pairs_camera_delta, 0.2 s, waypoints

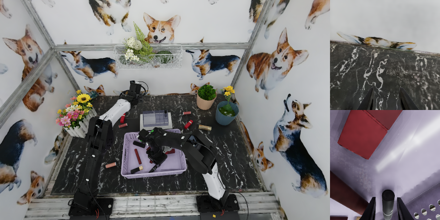R -45 300 875, -2 77 64, 73 45 -51, 30. L -204 -89 1069, -13 -19 97, 99 -14 10, 36. Camera 889, 0 -64 -77

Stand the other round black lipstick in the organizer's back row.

R: position x=+2 y=+4 z=+0 rotation rx=-0.3 ry=+0.3 rz=-0.4 grip=-1 | L: position x=+0 y=+0 z=+0 grip=-1
